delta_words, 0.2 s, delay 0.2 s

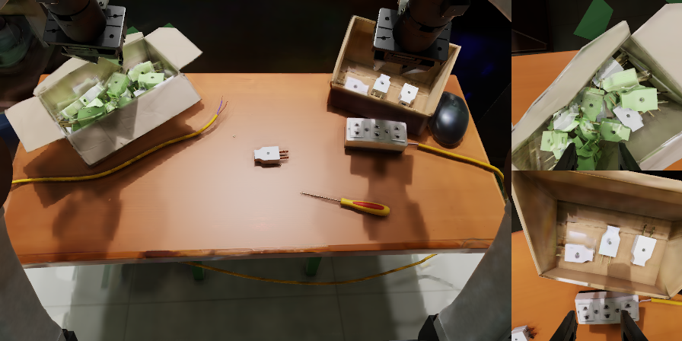R 223 434 418, 3 97 25, 98 3 -22, 39. L -231 426 422, -5 97 25, 100 7 -4, 36. Camera 564, 1 89 46, 100 -1 0

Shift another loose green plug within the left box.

R right 0 open 1 L left 2 down 13 away 4 tipaway 1 cw 2 tipleft 1 close 1
